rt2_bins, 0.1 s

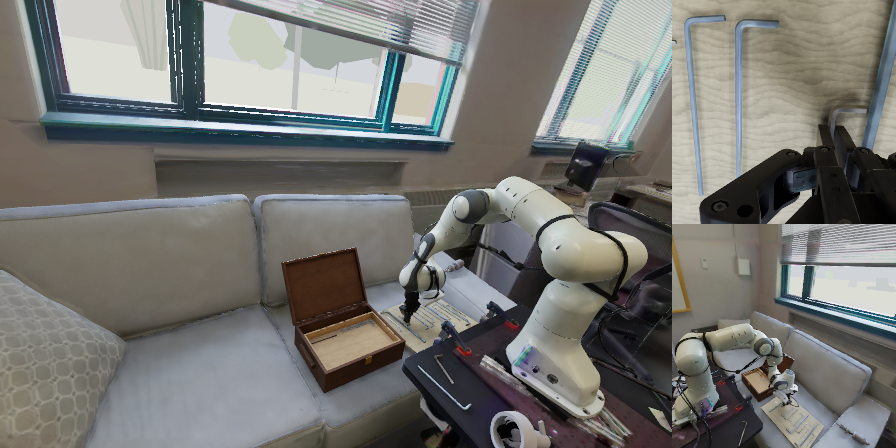R 508 -127 35, -9 2 -100, -10 99 3, 4. Camera -196 864 991, 73 -53 -43, -52 -84 16

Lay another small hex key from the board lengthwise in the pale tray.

0 130 132 144 129 128 144 254
